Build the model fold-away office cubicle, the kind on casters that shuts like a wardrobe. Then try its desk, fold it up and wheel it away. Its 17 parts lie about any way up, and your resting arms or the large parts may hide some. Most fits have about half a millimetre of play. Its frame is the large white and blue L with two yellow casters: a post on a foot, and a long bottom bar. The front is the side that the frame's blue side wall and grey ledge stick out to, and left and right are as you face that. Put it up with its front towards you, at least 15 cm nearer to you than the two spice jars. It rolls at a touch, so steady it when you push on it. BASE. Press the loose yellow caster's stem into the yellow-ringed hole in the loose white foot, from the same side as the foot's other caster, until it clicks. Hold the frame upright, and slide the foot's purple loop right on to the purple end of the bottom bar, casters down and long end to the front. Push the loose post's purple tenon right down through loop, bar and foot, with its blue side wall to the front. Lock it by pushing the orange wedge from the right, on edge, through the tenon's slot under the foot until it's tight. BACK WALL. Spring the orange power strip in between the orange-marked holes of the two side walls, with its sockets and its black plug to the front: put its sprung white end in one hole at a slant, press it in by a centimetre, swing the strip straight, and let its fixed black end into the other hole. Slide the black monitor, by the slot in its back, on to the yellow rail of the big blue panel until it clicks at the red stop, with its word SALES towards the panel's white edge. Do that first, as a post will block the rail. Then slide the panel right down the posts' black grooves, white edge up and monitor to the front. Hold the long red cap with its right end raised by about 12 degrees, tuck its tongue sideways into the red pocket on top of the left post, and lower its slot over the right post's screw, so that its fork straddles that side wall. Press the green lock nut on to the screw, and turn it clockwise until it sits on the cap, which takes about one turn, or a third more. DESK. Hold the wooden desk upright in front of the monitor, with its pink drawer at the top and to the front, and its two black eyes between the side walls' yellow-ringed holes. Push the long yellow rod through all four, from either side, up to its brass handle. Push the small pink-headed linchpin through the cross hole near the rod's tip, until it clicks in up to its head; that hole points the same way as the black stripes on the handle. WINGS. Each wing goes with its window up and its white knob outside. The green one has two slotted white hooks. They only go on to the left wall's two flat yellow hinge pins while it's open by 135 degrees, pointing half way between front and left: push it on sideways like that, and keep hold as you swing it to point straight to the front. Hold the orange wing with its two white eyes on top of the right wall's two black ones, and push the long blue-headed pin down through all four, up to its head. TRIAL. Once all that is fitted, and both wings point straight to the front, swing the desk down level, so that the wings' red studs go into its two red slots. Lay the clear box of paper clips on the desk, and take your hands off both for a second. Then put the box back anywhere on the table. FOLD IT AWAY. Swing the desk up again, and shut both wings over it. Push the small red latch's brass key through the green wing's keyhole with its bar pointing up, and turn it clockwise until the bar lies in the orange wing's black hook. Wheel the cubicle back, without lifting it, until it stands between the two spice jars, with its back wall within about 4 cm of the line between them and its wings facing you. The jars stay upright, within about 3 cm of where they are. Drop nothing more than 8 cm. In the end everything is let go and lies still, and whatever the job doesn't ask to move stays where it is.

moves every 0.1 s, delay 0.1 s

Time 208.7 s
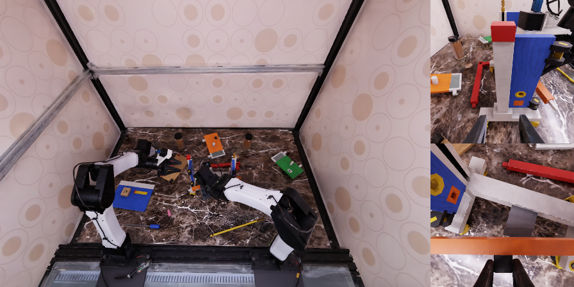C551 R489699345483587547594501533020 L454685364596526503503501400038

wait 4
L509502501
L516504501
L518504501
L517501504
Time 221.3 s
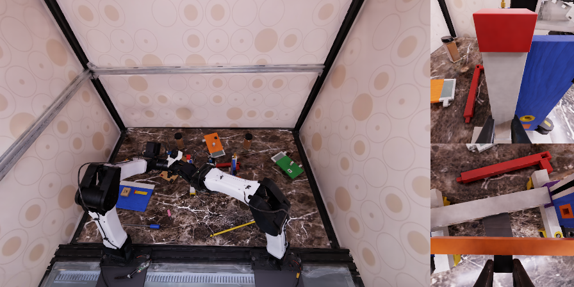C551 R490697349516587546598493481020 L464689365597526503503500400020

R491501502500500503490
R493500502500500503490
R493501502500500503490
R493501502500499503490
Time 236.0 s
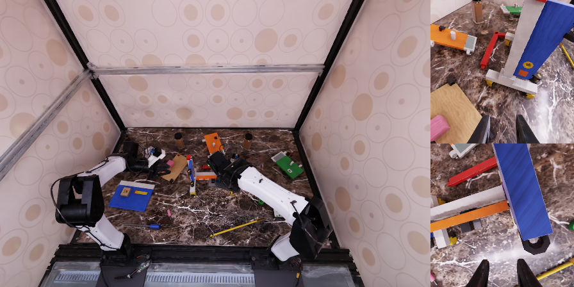C551 R510684343499593537595513471030 L439689362584551520531485406031

R547511480489521507500 L463511488485483515500
R550510479488523508500 L460510487484481516500
R547510477488522509500 L460511486483481516500
R546511477487522509500 L460513486482481516500
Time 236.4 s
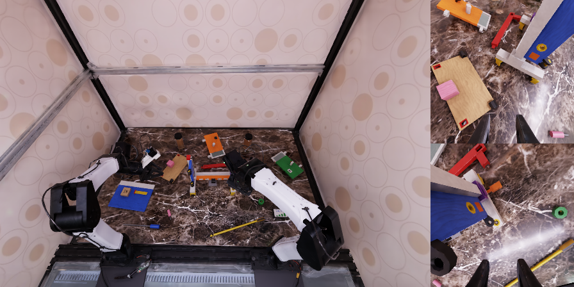C551 R525685340499596529583517447030 L428690360571565526550480416031

R545512476487522509500 L459513486482481516500
R543513475487521509500 L459511486483481517500
R542513474487521509500 L458508488484481517500
R541512474487520509500 L458505489485481517500
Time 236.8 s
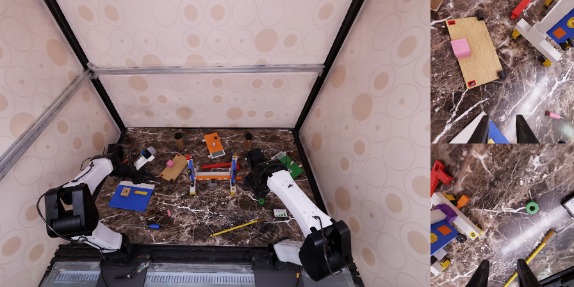C551 R540688337496598520565518426030 L417695356556579525567475430031

R540511474487520510500 L457504490486480517500
R538511474487519510500 L456504489485480518500
R536511473487518511500 L456503489485480518500
R535511472487517511500 L455503489485480518500
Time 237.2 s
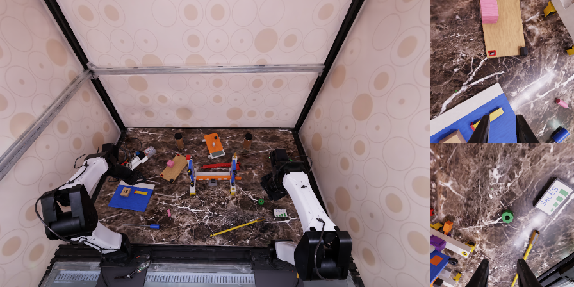C551 R555689334491599514540516410030 L405696353538590522582479447031

R534513472487517511500 L455505488485480518500
R532515473486516512500 L456508486483480517500
R530515474487516513500 L456509486483480517500
R526514476488514512500 L459509486484481516500
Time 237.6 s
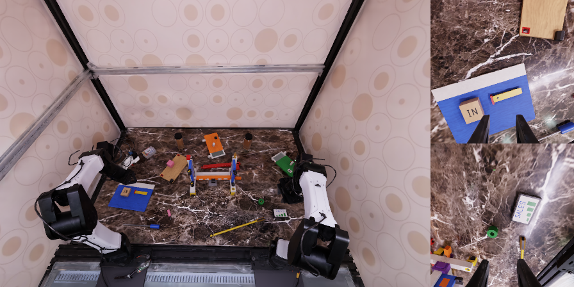C551 R570693329484599506514509401030 L394697351519597515593487466031

R516509480492509510500 L467506488487485513500
R505511485495504507500 L474507490490489510500
R498513489497501506500 L479508492492491508500
R496517490497500505500 L483509493493493506500
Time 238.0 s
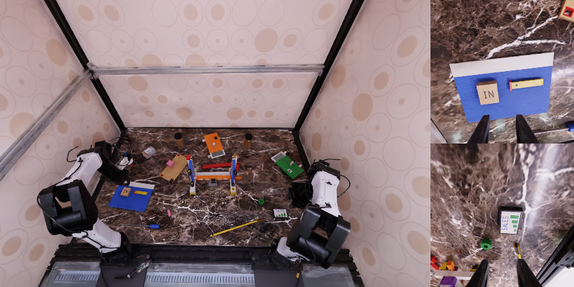C551 R576696326479598504503504400030 L386699349507599508597494478031

R495520490497500505500 L485509494494494505500
R495518491497500504500 L487508495495495505500
R496515492498500503500 L488507496495495504500
R496514491498500503500 L489508496496496504500
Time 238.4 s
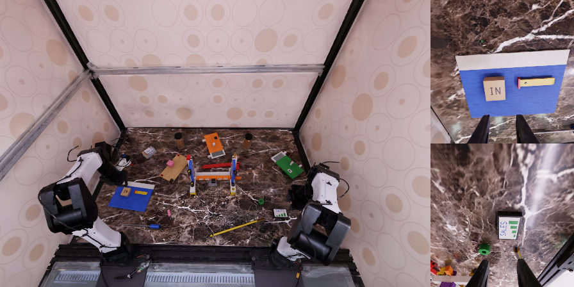C551 R577701326477597502501503400030 L384701348504600505598497482031

R496513491498500503500 L489508497496496503500
R495513490497500503500 L489508497496496503500
R495512491497499503500 L490508497497496503500
R494510490497499504500 L492506498497497503500
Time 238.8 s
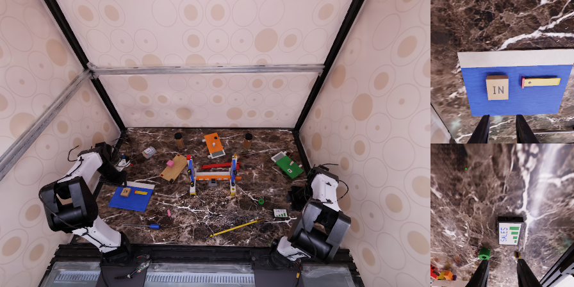C551 R577704326477597503500503400030 L383702347503600502599498484031

R494507490498499503500 L493505499498498502500
R494505490498499503500 L494505498498498502500
R493504489497499503500 L494505498498498502500
R493504489497499503500 L494504498498498502500
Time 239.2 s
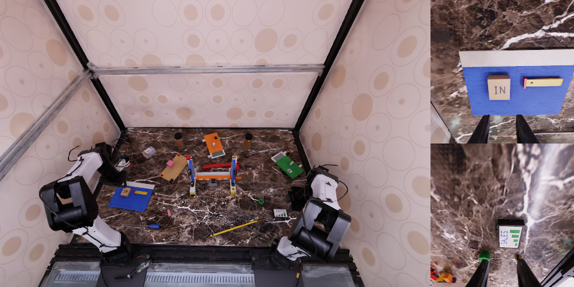C551 R578705326477597503500503400030 L382702347502600502599499485031

R493504489497499503500 L495504498
R494503491498499503500 L497503499
R495500494 L498501500
R496499496
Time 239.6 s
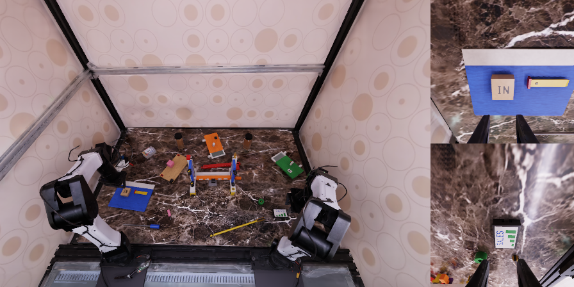C551 R577706324475597501500501400030 L381703347500600501599500486031

R497499497
R498499497
R499499499
hold
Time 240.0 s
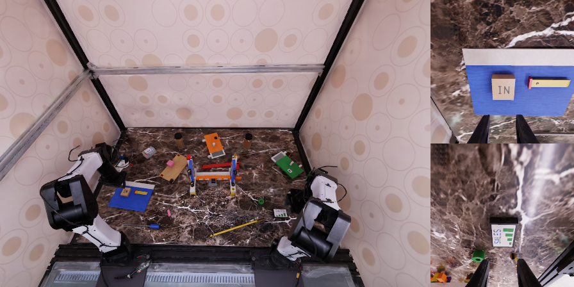C551 R576706323474597500501501400030 L381703347500600501599500486031

hold
hold
R496511501500501500530 L500512500500500499524
R492519501500501501530 L500522499500500499524
